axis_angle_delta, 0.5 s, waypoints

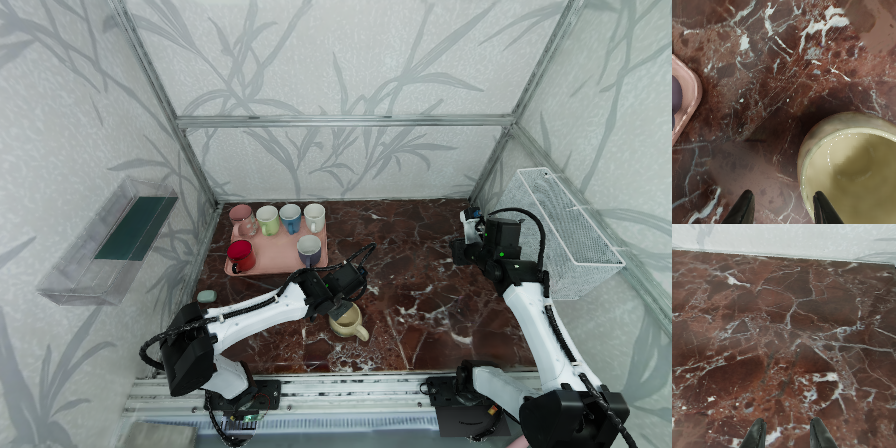R 332 -304 243, 77 7 -64, 10 -100 0, 23. L 224 47 136, 45 -15 -88, -73 -64 -26, 33. Camera -128 51 889, 64 -1 -77, -2 -100 0

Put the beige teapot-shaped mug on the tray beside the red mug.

right position: 0.0 0.0 0.0; gripper: 2.4
left position: 0.4 -0.4 -5.7; rotation: 0.80 0.52 0.29 8.3; gripper: 3.4
